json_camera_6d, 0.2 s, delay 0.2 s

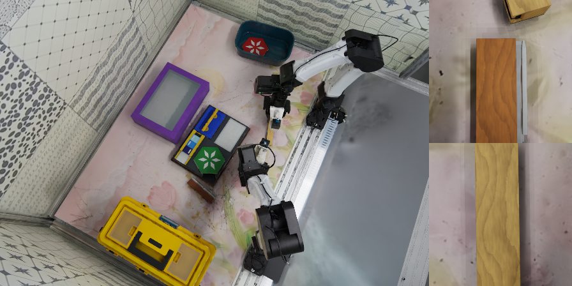R 233 -95 1254, -7 64 76, -99 -16 4, 23. L 160 79 1204, 22 -15 96, 90 41 -14, 30. Camera 1189, 0 -31 -95
{"right": {"position": [0.233, -0.095, 1.254], "rotation": [-0.141, 0.751, -0.645, -0.987, -0.155, 0.035], "gripper": 0.023}, "left": {"position": [0.160, 0.079, 1.204], "rotation": [0.378, -0.897, -0.228, 0.899, 0.414, -0.142], "gripper": 0.030}}

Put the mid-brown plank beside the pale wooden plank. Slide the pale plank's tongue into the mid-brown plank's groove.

{"right": {"position": [0.232, -0.092, 1.263], "rotation": [-0.147, 0.751, -0.643, -0.987, -0.151, 0.049], "gripper": 0.000}, "left": {"position": [0.160, 0.079, 1.204], "rotation": [0.378, -0.897, -0.230, 0.899, 0.415, -0.141], "gripper": 0.000}}
